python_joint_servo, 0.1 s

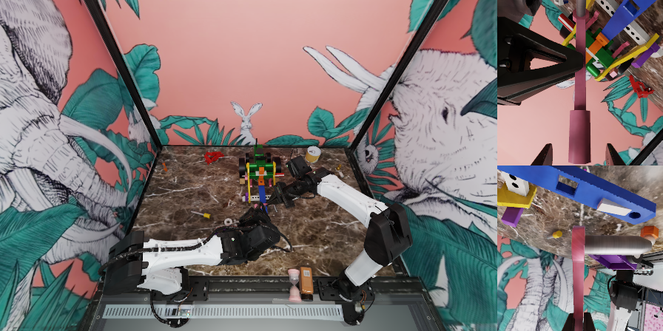R joints 29 96 77 -48 -43 101, 271 -21 168, -10 73 -67, -91 -34 -24, 6. L joints -75 76 49 -11 -60 101, 227 29 218, 94 -15 -31, -11 73 -67, 39. Camera -118 71 880, 63 -2 -77, 0 -100 2
right.servo_j([0.512, 1.683, 1.336, -0.843, -0.751, 1.764])
right.gripper.move(0.006)
left.servo_j([-1.301, 1.329, 0.860, -0.191, -1.052, 1.765])
left.gripper.move(0.039)

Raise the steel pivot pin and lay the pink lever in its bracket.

right.gripper.move(0.000)
left.servo_j([-1.283, 1.351, 0.854, -0.151, -1.007, 1.795])
